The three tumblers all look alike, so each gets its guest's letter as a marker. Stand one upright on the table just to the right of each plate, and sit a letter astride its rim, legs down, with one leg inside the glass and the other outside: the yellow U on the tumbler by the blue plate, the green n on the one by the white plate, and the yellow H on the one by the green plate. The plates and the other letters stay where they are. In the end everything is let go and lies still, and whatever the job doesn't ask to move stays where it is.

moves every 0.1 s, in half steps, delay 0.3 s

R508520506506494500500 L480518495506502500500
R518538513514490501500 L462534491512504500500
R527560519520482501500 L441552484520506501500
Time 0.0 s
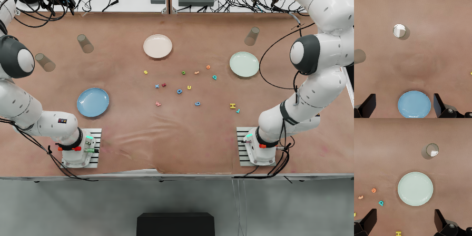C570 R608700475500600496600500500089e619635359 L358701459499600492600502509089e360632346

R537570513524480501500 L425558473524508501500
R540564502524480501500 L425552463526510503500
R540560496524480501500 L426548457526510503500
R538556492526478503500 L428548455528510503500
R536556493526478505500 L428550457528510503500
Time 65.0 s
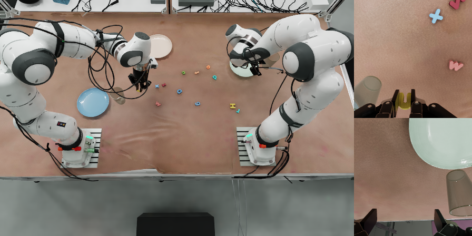C570 R628765425569571483524501597089e611634355 L443772393482594472592505461022e378637354

R456488400502510502487 L475462477466506501490
R454486396502512502487 L471462477464508501490
R458488402502512502488 L475466477464506501490
R458488402502512502500 L477470479464506501490
R462488408502510502500 L483474481466504501490
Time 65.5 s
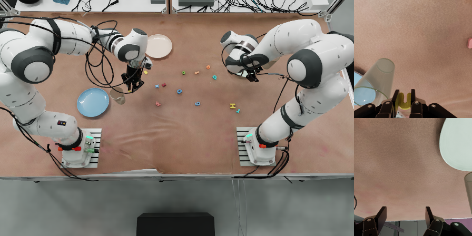C570 R620764411568570480527501596058e611632349 L431768389474587459590507457022e376637355

R465488415502510502500 L489480482466504499490
R477490433504508502500 L504486488472504495490
R480490439504508504500 L510492492474502495490
R482492443502510504500 L514494495478502495490
R482492443502510504500 L512496496478502495490
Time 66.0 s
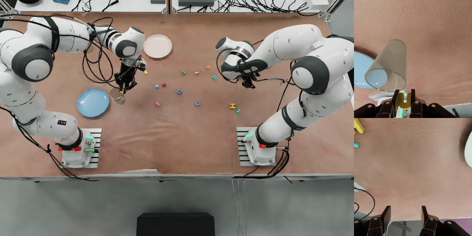C570 R614763399568569477531501595052e612630344 L421764385466579449588507453022e375637356

R482492445502508502500 L512496498480504493490
R486492451502508502500 L514496501480504493490
R486492451502506502500 L516500503482504493490e496524542
R486492453502508502500 L516502503482504493490
R486490453502508502500 L516506503484504493490
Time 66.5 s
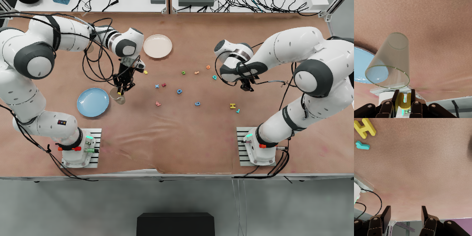C570 R611763395568570476532501595052e613630342 L418765384465575444588506453022e375639359

R486490453502508502500 L516506503484504493490
R490492458502506502500 L520502503486504493490
R491492464502506502500 L524498503486506493490
R493492466502506502500 L526494505488506494490
R495492468502506504500 L526492505488504494490
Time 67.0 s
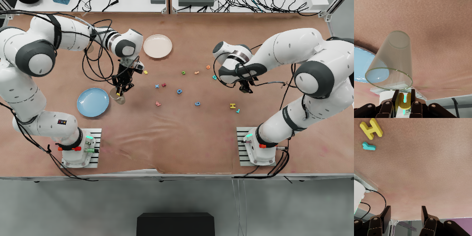C570 R610763392568569475533501594052e612630341 L416767383464573442588505453022e375640361

R493492468504506504500 L526492505488504494490
R493492468504506504500 L526492505488504494490
R497492474504504502500 L526494505490504494490
R499494482 L520496507492502494490
R500498492 L512498504496500496490
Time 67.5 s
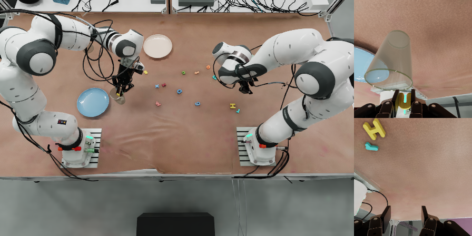C570 R609763390567570475534501594052e613630340 L416767383464572441587504452022e375641362

R502500498 L504498502
R502502502
R500504504 L498496498
R500504504 L498496496
R498504504 L498496496
